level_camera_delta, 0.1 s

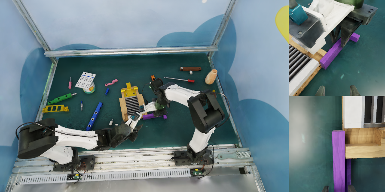R 62 899 451, -23 97 -3, -21 -2 98, 21. L -29 841 358, 59 48 64, 74 0 -68, 29. Camera 946, 0 84 54, 100 0 0

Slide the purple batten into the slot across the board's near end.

R507480503502501500499 L500500500500500500499
